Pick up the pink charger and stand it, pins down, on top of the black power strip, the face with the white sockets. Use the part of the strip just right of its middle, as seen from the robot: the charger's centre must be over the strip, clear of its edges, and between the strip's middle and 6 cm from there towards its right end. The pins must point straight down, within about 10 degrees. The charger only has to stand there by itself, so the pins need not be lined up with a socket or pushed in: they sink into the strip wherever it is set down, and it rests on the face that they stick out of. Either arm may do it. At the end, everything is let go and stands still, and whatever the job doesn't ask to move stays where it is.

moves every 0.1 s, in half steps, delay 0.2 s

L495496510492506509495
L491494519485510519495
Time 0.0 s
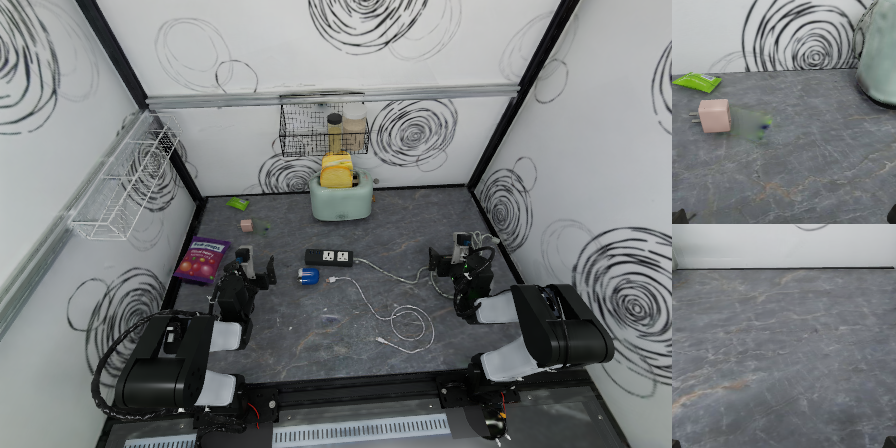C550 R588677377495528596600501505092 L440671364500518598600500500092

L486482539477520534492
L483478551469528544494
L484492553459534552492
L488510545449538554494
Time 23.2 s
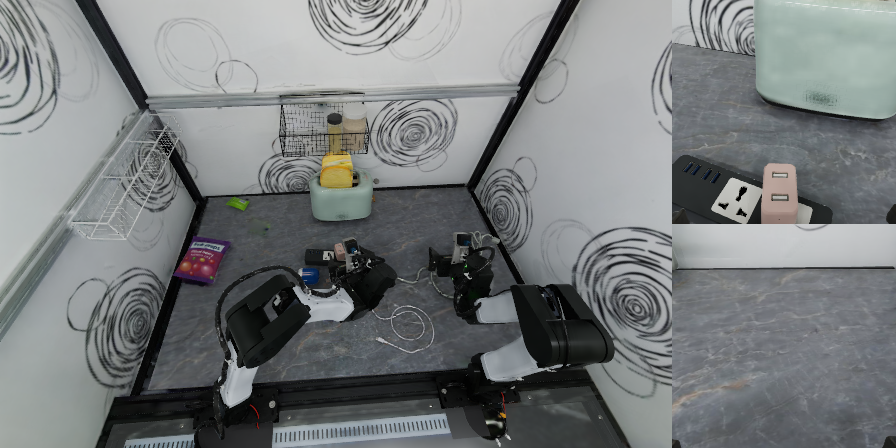C550 R588677377495528596600501505092 L507670369471523593595495531091

done
